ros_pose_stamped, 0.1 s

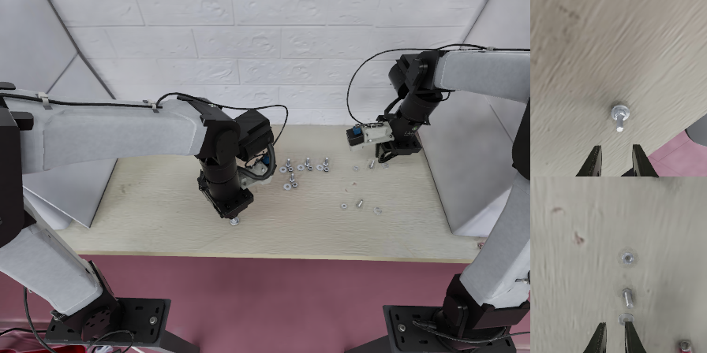R 363 -252 58, 4 11 -99, 99 15 5, 16. L 206 100 57, 2 0 -100, -77 -63 -2, 26. Camera -85 12 569, 60 3 -80, 3 -100 -1
right_pose: {position: {x: 0.3632, y: -0.2522, z: 0.0578}, orientation: {x: -0.649, y: -0.758, z: -0.055, w: 0.024}}
right_gripper: {position: 0.0163}
left_pose: {position: {x: 0.2062, y: 0.0999, z: 0.0570}, orientation: {x: -0.904, y: 0.427, z: -0.009, w: 0.005}}
left_gripper: {position: 0.0257}

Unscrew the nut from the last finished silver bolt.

right_pose: {position: {x: 0.3490, y: -0.2128, z: 0.0744}, orientation: {x: -0.661, y: -0.738, z: -0.125, w: 0.057}}
left_pose: {position: {x: 0.2006, y: 0.1036, z: 0.0547}, orientation: {x: -0.902, y: 0.431, z: 0.014, w: -0.008}}
left_gripper: {position: 0.0263}
